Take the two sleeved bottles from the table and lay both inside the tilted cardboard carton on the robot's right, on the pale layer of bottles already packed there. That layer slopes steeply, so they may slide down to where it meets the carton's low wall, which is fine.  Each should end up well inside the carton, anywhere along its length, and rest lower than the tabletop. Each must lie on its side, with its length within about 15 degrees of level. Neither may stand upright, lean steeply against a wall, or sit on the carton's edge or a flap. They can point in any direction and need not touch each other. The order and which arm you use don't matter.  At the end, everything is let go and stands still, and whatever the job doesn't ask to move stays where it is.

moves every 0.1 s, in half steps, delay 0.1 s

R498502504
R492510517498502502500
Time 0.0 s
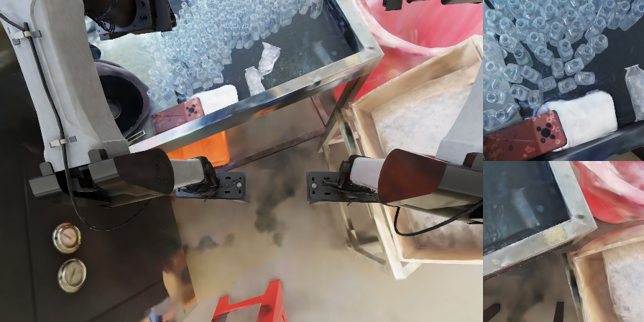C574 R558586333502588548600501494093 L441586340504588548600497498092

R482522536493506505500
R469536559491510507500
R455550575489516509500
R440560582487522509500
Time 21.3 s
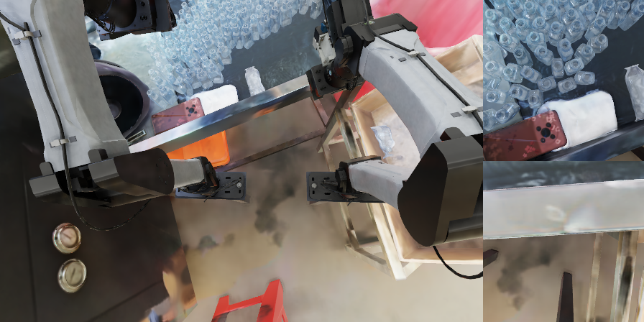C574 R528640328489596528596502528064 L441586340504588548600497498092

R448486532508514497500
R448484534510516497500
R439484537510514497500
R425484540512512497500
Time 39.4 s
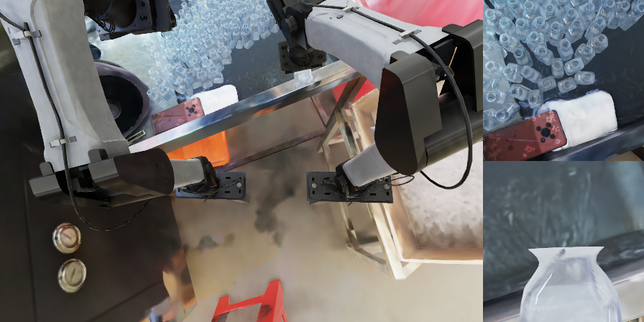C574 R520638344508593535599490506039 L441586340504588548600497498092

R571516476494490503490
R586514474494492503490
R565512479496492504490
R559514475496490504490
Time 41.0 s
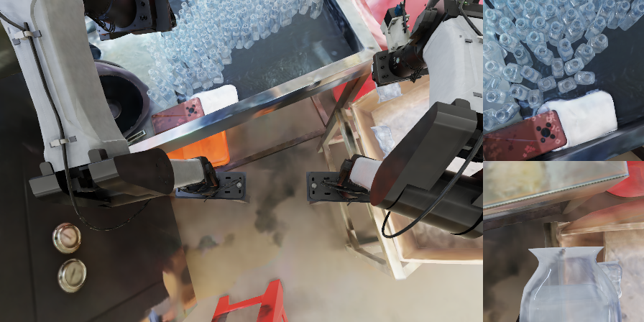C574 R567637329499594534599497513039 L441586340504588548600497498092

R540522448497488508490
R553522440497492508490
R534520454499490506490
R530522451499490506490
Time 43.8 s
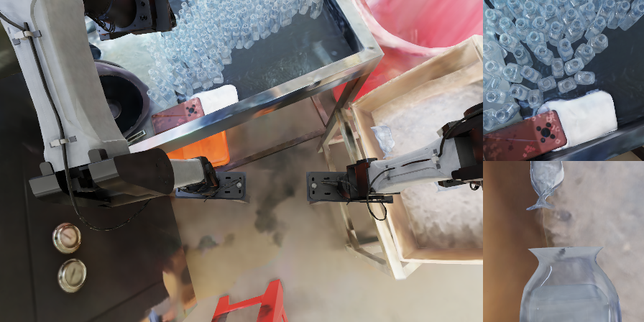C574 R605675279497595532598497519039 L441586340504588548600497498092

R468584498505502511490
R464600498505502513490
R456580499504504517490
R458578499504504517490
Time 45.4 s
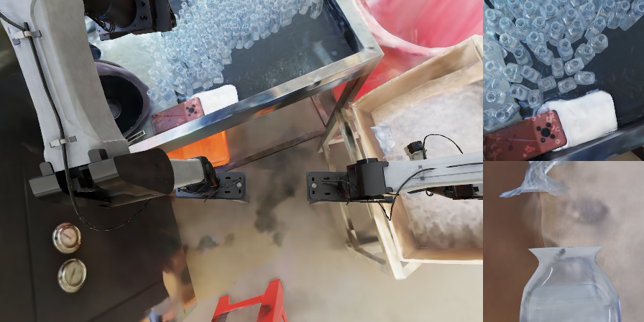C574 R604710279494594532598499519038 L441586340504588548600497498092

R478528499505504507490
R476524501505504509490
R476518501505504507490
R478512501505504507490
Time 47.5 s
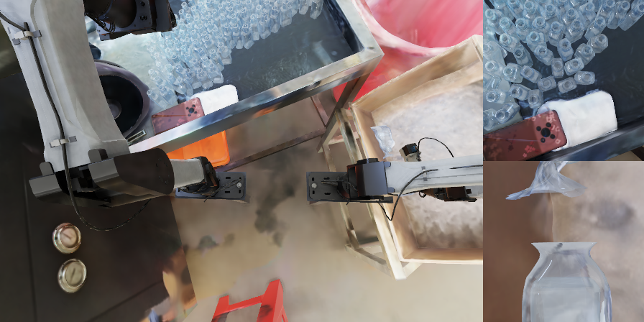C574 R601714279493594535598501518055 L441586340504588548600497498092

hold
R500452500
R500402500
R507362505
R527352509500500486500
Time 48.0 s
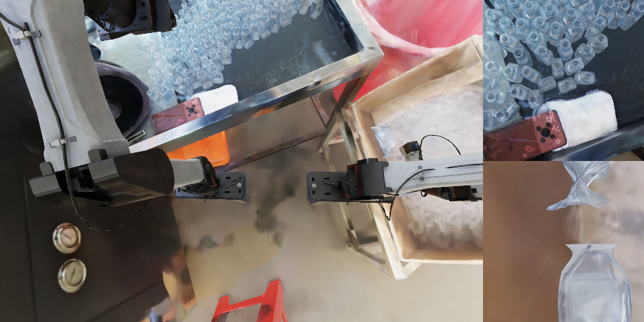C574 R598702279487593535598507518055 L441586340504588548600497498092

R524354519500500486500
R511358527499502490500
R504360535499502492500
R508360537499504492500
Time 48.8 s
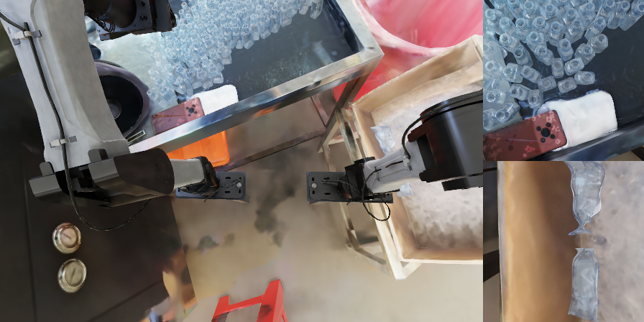C574 R597657287490594533598504519055 L441586340504588548600497498092

R517478510501504492500
R511482509501502494500
R511482509501502494500
R511482507501502494500
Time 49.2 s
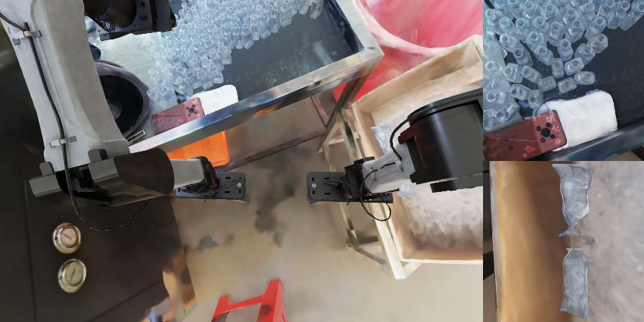C574 R597656287490594533598504518055 L441586340504588548600497498092

R513482506501502494500
R512486503
R506494503
hold
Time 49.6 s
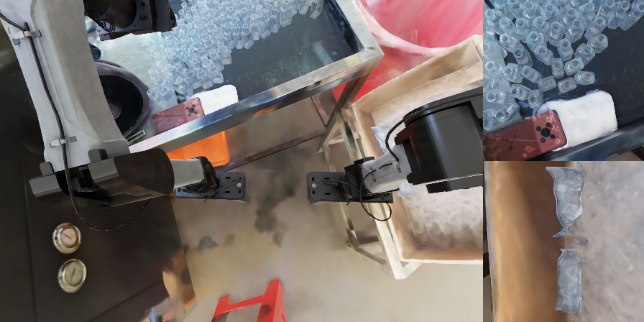C574 R599654288493594534599501517055 L441586340504588548600497498092

hold
hold
hold
hold
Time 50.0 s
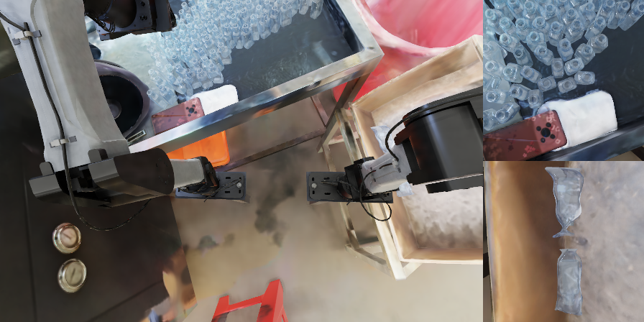C574 R599654288493594534599501517055 L441586340504588548600497498092

hold
hold
hold
hold
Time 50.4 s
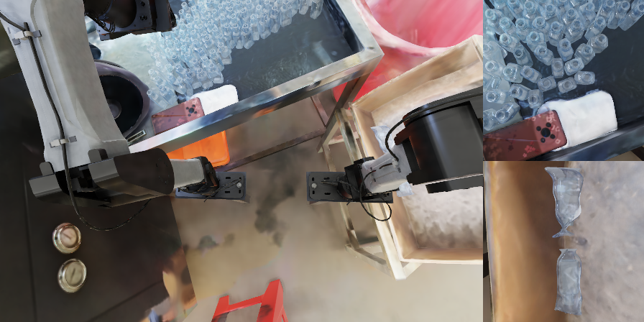C574 R599654288493594534599501517055 L441586340504588548600497498092

hold
hold
hold
hold
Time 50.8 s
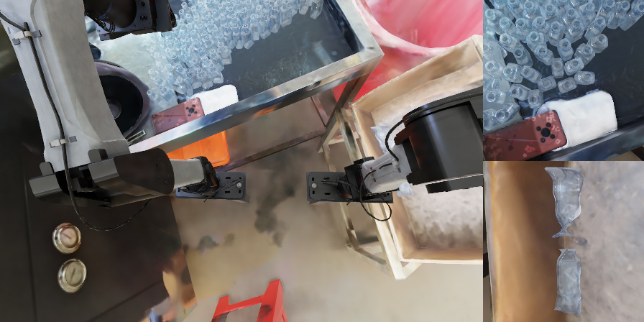C574 R599654288493594534599501517055 L441586340504588548600497498092

done
